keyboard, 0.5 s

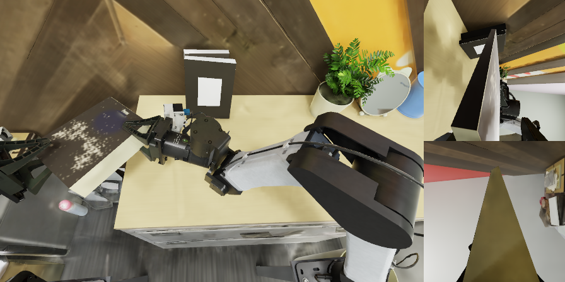R -165 385 254, -96 -7 27, -9 99 -7, 40. L -295 358 185, 71 14 69, 8 -99 12, 52. Camera 558, 3 85 52, 100 -4 0

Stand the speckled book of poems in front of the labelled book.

R> d1 r10 w35 i13 q4 l8 x40 L> a14 r2 s15 e1 j1 x1
